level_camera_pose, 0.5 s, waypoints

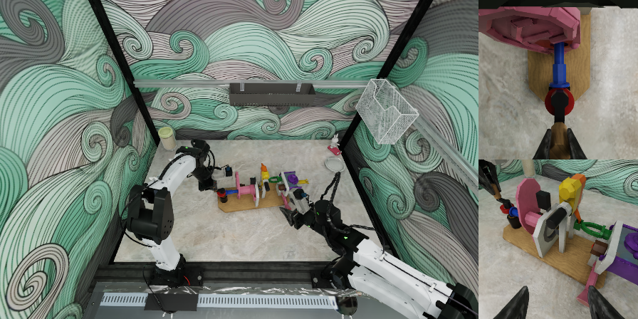R 191 709 364, -56 43 71, 78 0 62, 59. L -108 730 461, 34 94 5, 15 0 -99, 17. Camera 861, 0 76 65, 100 0 0
R548677341444543571578500562059 L473682365534594505515500401017

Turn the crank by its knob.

R548677341444543571578500562060 L473682369534594505515500401000
